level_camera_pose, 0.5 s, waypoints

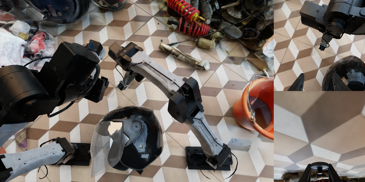R 12 667 320, 26 94 24, -68 0 73, 31. L -125 427 178, 20 85 48, 92 0 -38, 51. Camera 725, -1 95 32, 100 1 0
R503667330526594524432500573031 L469607295520585548592500462051

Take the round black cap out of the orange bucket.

R502677328526593524430501572025 L458617310519592535598479501050
